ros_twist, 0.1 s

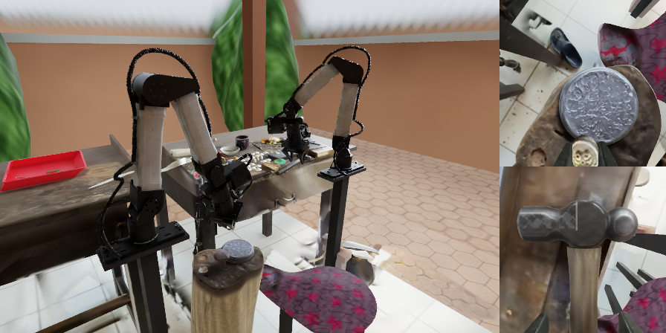R 177 -321 17, 8 -29 -95, -96 -27 0, 51. L 26 128 -62, 21 -33 -92, -84 -54 0, 19. Camera -670 569 452, 75 -56 -36, -60 -80 0

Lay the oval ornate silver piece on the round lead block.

right_twist: {linear: {x: 0.000, y: 0.000, z: 0.000}, angular: {x: 0.00, y: 0.00, z: 0.00}}
right_gripper: {position: 0.051}
left_twist: {linear: {x: -0.017, y: 0.006, z: -0.035}, angular: {x: -0.03, y: 0.01, z: -0.02}}
left_gripper: {position: 0.007}
